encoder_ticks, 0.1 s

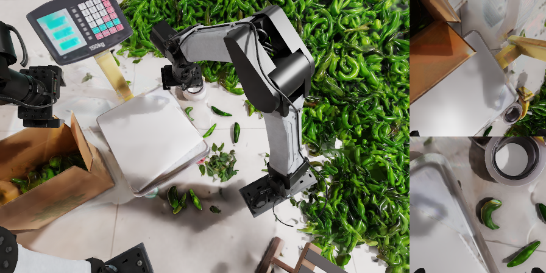R joints 15 117 79 -37 5 33, 423 -148 213, 28 0 -96, -31 -95 -9, 76. L joints -11 104 95 -61 2 -74, 411 168 364, 33 -9 -94, 83 -44 34, 87. Camera -1 -19 830, 34 -17 -93, -46 -89 -1
2223,3376,2945,1633,2099,2428,76,1928,3229,3132,1350,2069,1207,87

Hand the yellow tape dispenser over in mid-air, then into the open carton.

2193,3420,2923,1746,2130,2389,76,1863,3290,3141,1225,2036,1164,88
